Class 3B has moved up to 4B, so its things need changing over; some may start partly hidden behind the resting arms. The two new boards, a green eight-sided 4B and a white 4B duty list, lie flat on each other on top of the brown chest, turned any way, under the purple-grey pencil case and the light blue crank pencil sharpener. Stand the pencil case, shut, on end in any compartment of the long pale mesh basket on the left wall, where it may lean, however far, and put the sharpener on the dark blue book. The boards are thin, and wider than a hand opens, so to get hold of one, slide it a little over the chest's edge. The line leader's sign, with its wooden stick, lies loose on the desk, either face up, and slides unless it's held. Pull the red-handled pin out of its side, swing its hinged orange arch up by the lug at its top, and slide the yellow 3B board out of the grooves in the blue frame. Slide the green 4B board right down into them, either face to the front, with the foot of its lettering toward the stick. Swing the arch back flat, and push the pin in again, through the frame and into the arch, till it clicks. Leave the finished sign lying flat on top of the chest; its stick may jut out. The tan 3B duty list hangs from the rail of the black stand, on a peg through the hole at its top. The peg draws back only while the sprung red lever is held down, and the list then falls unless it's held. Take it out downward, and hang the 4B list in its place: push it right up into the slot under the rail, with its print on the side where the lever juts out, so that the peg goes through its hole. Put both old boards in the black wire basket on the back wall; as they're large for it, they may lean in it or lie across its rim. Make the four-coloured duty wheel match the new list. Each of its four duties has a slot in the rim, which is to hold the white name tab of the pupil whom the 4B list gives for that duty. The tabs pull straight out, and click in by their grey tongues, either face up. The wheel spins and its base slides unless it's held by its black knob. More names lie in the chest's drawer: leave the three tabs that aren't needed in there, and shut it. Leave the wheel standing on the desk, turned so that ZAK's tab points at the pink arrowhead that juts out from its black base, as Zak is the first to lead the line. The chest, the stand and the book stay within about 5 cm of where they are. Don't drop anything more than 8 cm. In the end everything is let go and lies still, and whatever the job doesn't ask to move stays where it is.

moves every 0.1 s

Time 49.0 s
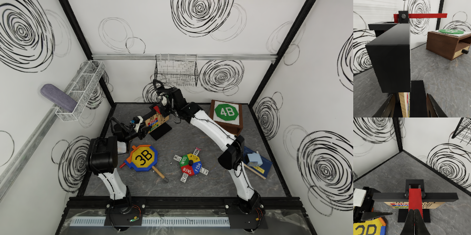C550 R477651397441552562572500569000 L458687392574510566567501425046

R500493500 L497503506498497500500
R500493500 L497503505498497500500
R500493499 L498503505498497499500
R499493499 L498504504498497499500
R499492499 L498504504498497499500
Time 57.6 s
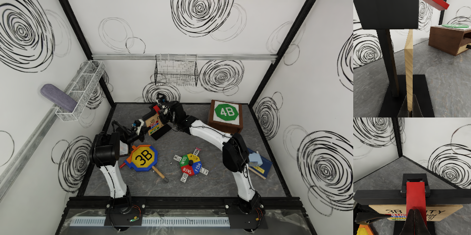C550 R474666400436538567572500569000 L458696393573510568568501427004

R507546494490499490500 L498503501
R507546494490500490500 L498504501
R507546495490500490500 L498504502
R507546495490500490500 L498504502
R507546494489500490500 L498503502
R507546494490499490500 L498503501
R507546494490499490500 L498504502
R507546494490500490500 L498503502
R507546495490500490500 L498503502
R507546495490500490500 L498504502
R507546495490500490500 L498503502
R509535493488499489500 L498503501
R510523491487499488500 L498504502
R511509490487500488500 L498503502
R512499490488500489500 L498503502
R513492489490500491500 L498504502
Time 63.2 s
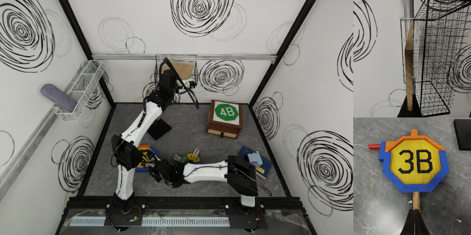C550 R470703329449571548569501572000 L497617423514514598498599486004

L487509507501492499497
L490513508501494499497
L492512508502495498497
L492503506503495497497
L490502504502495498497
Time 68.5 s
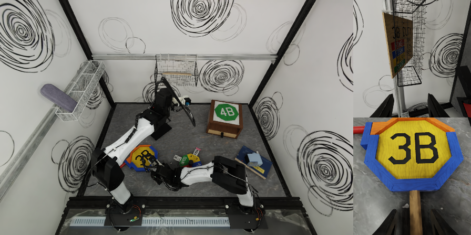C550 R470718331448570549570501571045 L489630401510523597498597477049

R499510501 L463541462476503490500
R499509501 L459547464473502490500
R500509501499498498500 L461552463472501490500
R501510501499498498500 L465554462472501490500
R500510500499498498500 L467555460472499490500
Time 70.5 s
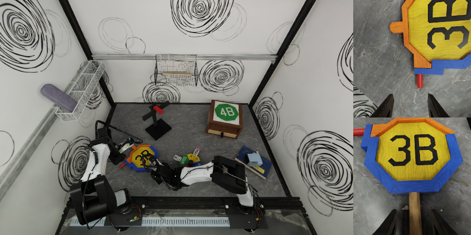C550 R470718332448569550570502571045 L419703341504597522572513432049

R501511499499498497500 L491530464486486489500
R501510499499498497500 L501516481492494492500
R500510499499498497500 L508504495497500494500
R501511499499498497500 L509503497497501495500
R501511499499498497500 L509503497497501495500
R501510499499498497500 L508503497497501495500
R501510499499498497500 L508503497497501495500
R500510499499498498500 L508502497498501495500
R501510499499498497500 L508502497498501495500
R501510499499498497500 L508502497498501495500
R501510499499498497500 L508502497498501495500
R501510499499498497500 L508502497498501495500
R501511499499498497500 L508502497498501495500
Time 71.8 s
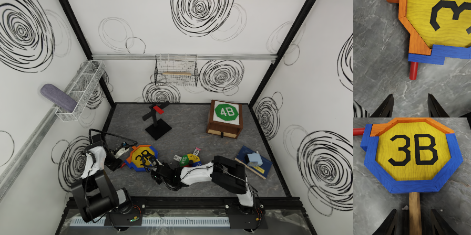C550 R470719332448570549570501572045 L416708335506599516579505439049

R501510499499498498500 L509502497498501495500
R500507499 L509502497498501495500
R500504500 L507502496497501496500
R499503500 L506502496497501496500
R499503500 L506502496497501496500
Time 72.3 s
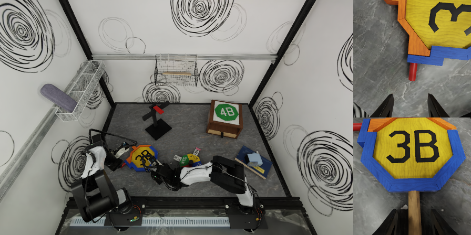C550 R470720332449570549570501572045 L416708335507598516579504439049

R499503499 L506502496497501497500
R499503499 L506501496497501497500
R499503499 L506501496497501497500
R499503499 L506501496497500497500
R499503499 L505501496498500497500
R499503500 L505501496498501497500
R500502500 L505501497498501497500
L506501497498501497500
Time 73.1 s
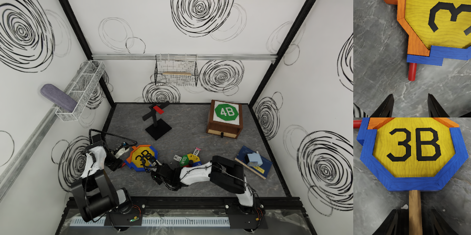C550 R470721331449571548569501573045 L416708335507598516579504439049

L506501497498501497500
L505501497498501497500
R500500500500500500460 L505501497498501497500
R500500500500500500460 L506501497498501497500
R500500500500500500477 L506501497498501497500
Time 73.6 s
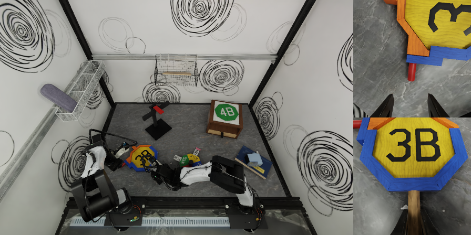C550 R470721331448571548569501573016 L416708335507598516579504439049

R500500500500500500486 L505501497498501497500
R500500500500500500486 L505501497498501497500
R500500500500500500485 L505501497498501497500
L506501497498501497500
L506501497498501497500
L505501497498501497500
L505501497498501497500
R500494500500498500490 L504501497498501498500
R500488499500496500490 L504501497498501498500
R500491499500493500490 L504501497498501498500
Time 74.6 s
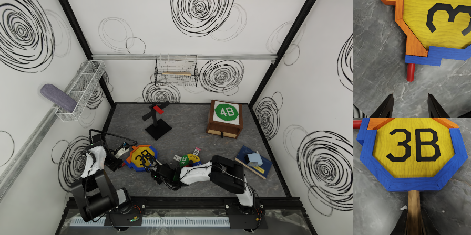C550 R470721332448571548568501573016 L417708335508598516579503439049

R500495498500490500490 L504501497498501498500
R501499497500491499490 L504501497498501498500
R502503495500493498490 L504501497498501498500
R504506495499495497490 L503501498
R507509495499497496490 L502501499
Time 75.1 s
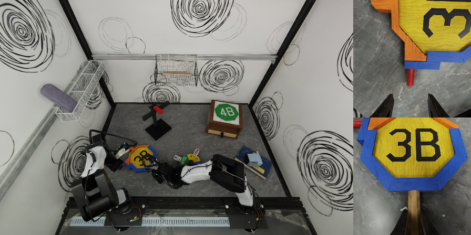C550 R469721332445571545563501577016 L417708334509599514579501439049

R509511494498498495490
R511514494498498494490
R512516493498498493490
R514519493497498492490
R514520492497498492490
R514520492497498492490
R514520492497498492490
R514520492497498492490
R514519492497498492490
R514519492497498492490
R514519492497498492490
R514519492497498492490
R514519492497498492490
R514519492497498492490 L500507503501500500495
R514520492497498492490 L499514506501501501495
R514520492497498492490 L500520505501501500495
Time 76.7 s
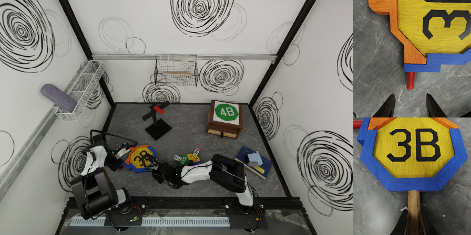C550 R469721332445570544563501578016 L418710335510599514578500438045

R514519492497498492490 L501522503500501500495
R514519492497498492490 L501520502500501500495
R514519492497498492490 L500513503501501501495
R514519492497498492490 L499511502502501501495
R514520492497498492490 L499510501
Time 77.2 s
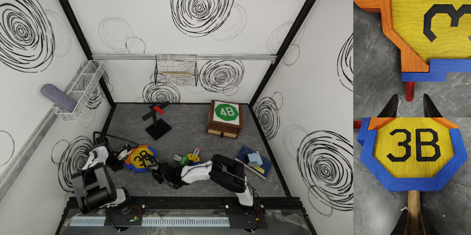C550 R469721332445570544563501578016 L418716335511599513577500437037

R514520492497498492490 L500511500
R514519492497498492490 L500512500
R514519492497498492490 L500512500
R514520492497498492490 L500512500
R514520492497498492490 L499509500
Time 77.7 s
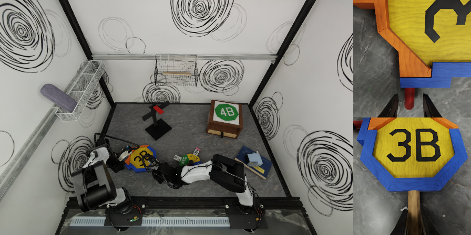C550 R469721332445570544563501578016 L418719335511599513577500436036

R514519492497498492490 L500506500
R514519492497498492490 L500504500
R514519492497498492490 L500504499
R514520492497498492490 L500504498
R514520492497498492490 L501504498
R514520492497498492490 L501504497
R514520493497498492490 L501504498
R514520492497498492490 L501504497
R514520492497498492490 L501504497
R514520492497498492490 L501504497
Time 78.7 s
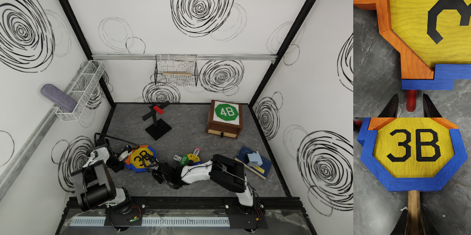C550 R469721332444570545563501578016 L418719336511598514577501436036

R514520492497498492490 L501504498
R514520492497498491490 L501504498
R514520492497498491490 L500503498
R514519493497498491490 L500502499
R514520493497498491490 L500502499
R514519492497498491490 L500502498
R514519492497498491490 L500502498
R514520492497498491490 L500502498
R514519493497498491490 L500502498
R514519492497498491490 L500502498
R514520492497498491490 L500502499
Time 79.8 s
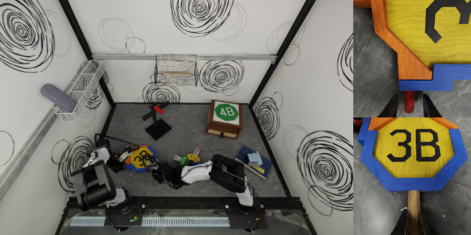C550 R469721332444570545563501578016 L418720335511599513577500436036

R514519492497498491490
R514519492497498491490
R514520492497498491490
R514520492497498491490 L500500500500500500495
R514520492497498491490 L500500500500500500495
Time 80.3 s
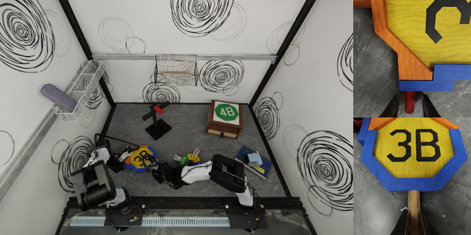C550 R469721332444570545563501578016 L418720336511598514577501436033

R514520492497498491490 L500500500500500500495
R514520493497498491490 L500500500500500500495
R514519492497498492490 L500500500500500500495
R514519493497498492490 L500500500500500500495
R514519493497498492490 L500500500500500500495
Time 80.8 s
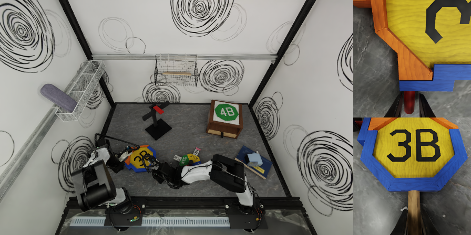C550 R469721332444570545563501578016 L418720336511598514577501436025

R514519493497498492490 L500500500500500500495
R514519493497498492490 L500500500500500500495
R514519493497498492490 L500500500500500500495
R514519493497498492490 L500500500500499500495
R514519493497498491490 L500500500500500500495
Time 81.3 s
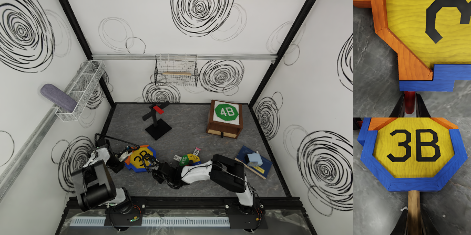C550 R469721332444570545563501578016 L418720336511598514577501436017

R514519493497498491490 L500500500500500500495
R514519493497498491490 L500500500500499500495
R514519493497498491490 L500500500500500500495
R514519493497498492490 L500500500500500500495
R514519493497498492490 L500500500500499500495
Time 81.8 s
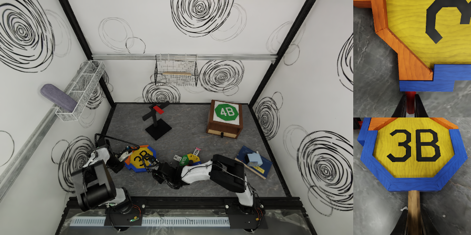C550 R469721332444570545563501578016 L418720336511598514577501436013

R514519493496498491490 L500500500500499500508
R514519493496498491490
R514519493496498491490
R514519492496498491490
R517520497497501491490 L496500495
R521520502498503490490 L493500491
R521520501498503490490 L490500487500501500500
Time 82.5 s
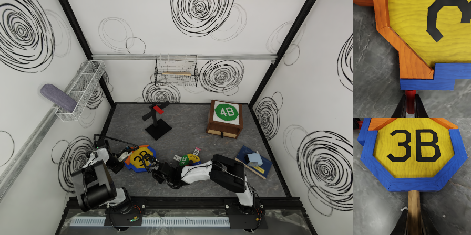C550 R469721332444570545563501578016 L418720335512598515578500437013

R520520501497503490490 L488500484
R520520500497503491490 L486501481498502502500
R520520501497503491490 L485501479497502503500
R517520497497501491490 L485500480496502504500
R516519494496500491490 L486500481496502504500
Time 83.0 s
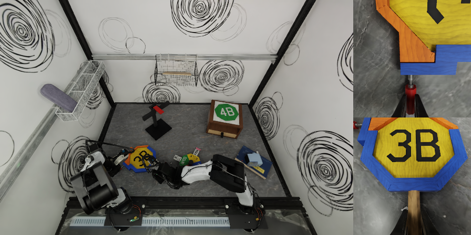C550 R469721332444570544562501578016 L414720331514598517578499437013

R514519492496499492490 L488500483496502504500
R514519492496499492490 L490500486497502504500
R514519493496499491490 L492500488497502503500
R514519493497499491490 L493500487497501503500
R514519493497499491490 L493500486497501502500
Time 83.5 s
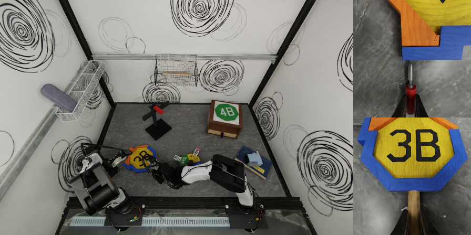C550 R469721332444570544562501578016 L411720328512598516577501437013

R514519493496499491490 L493500486497500502500
R515519494496499491490 L495500488497501502500
R515519493496499491490 L497500490497501502500
R514519493497499491490 L499500492497501502500
R514519493497499491490 L499500492496501501500
